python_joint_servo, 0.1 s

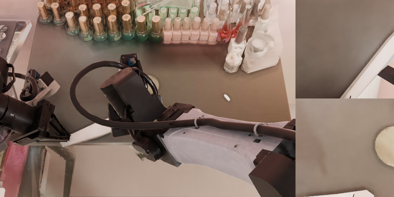R joints 44 102 52 -3 14 26, 334 37 46, 60 24 -76, 26 -96 -10, 7. L joints 10 111 58 -51 41 17, 280 169 15, -5 -67 -74, 0 -74 67, 1. Camera 3 3 703, 47 -1 -88, 1 -100 2
right.servo_j([0.765, 1.781, 0.911, -0.044, 0.249, 0.455])
right.gripper.move(0.007)
left.servo_j([0.171, 1.938, 1.014, -0.882, 0.717, 0.292])
left.gripper.move(0.001)

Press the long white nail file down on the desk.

right.servo_j([0.640, 1.788, 1.145, -0.331, 0.100, 0.290])
right.gripper.move(0.000)
left.servo_j([0.168, 1.954, 1.006, -0.872, 0.686, 0.290])
left.gripper.move(0.003)
